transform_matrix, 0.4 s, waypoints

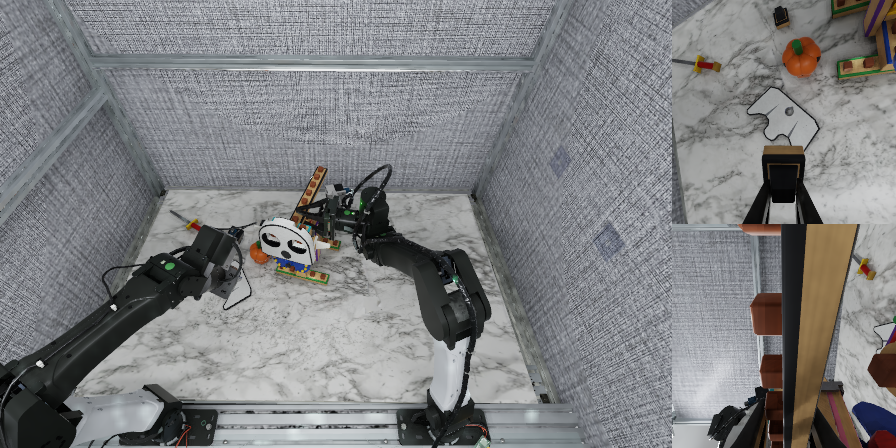R 420 19 249, 18 98 0, -1 1 -100, 27. L 291 206 182, 58 7 -81, -32 -90 -30, 17. Camera -128 -60 869, 64 -1 -77, 0 -100 1
right matrix: 0.983 -0.006 0.184 0.420 -0.184 0.006 0.983 0.019 -0.007 -1.000 0.004 0.249; gripper: 0.027
left matrix: 0.754 -0.316 0.575 0.291 -0.432 -0.899 0.073 0.206 0.494 -0.304 -0.815 0.182; gripper: 0.017

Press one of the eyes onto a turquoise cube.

right gripper: 0.000
left matrix: 0.340 -0.235 0.911 0.281 -0.354 -0.929 -0.107 0.127 0.871 -0.286 -0.399 0.245; gripper: 0.000
